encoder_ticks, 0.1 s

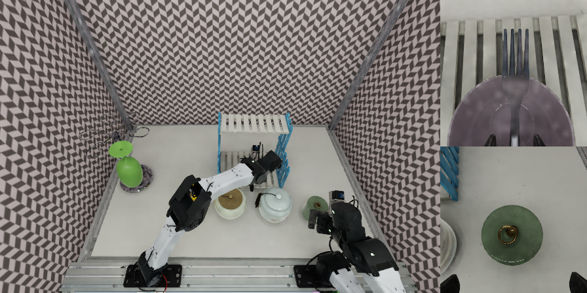R joints 12 21 31 -57 17 15, 173 -314 135, 71 -14 -69, -15 -99 5, 94. L joints -53 129 110 -45 -28 -42, 384 -75 90, 61 -4 -79, -7 -100 -1, 32. Camera -130 65 882, 64 0 -77, 0 -100 0
2190,2283,2404,1397,2244,2213,94,1440,3510,3296,1538,1727,1569,32

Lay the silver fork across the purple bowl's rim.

2190,2283,2404,1397,2244,2213,94,1421,3474,3323,1449,1715,1544,34
